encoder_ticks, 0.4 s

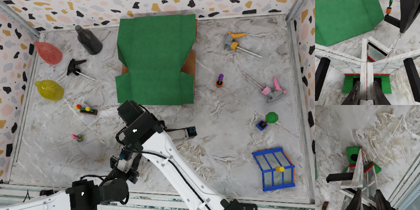R joints 44 97 86 -80 0 118, 216 -96 142, -1 0 -100, -97 -26 1, 23. L joints -75 84 36 5 -37 -29, 189 -11 98, 74 -41 -54, -49 -87 -1, 18. Camera 146 -210 844, 27 18 -95, 4 -98 -17
2543,3150,3022,1142,2043,3396,23,1200,3005,2459,2100,1627,1719,18

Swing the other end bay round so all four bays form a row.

2538,3179,3056,1144,2044,3344,22,1199,3003,2459,2106,1628,1719,0
